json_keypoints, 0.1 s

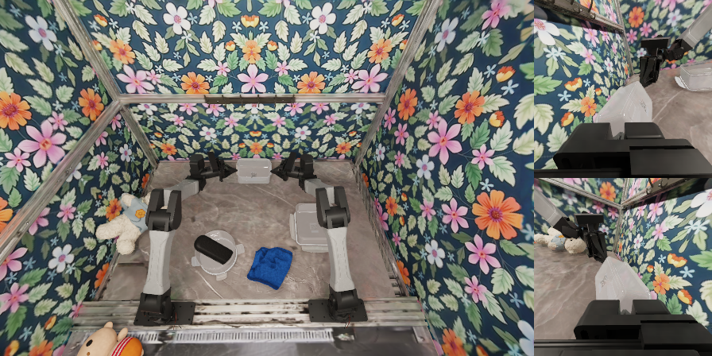R 597 -93 84, 37 92 -12, 91 -34 23, 0. L 601 97 92, 37 -92 -11, -91 -34 -25, 0. Camera -115 -54 906, 63 -1 -77, -1 -100 0
{"right": {"points": [552.5, -203.2, 98.1, 588.2, -89.4, 81.4, 606.4, -96.2, 86.0]}, "left": {"points": [556.4, 207.6, 104.5, 591.8, 93.6, 89.1, 610.0, 100.3, 94.2]}}

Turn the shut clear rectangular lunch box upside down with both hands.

{"right": {"points": [537.1, -184.0, 111.9, 564.1, -66.8, 106.2, 582.3, -73.0, 100.6]}, "left": {"points": [537.9, 185.7, 112.9, 564.7, 68.4, 107.2, 582.9, 74.6, 101.7]}}
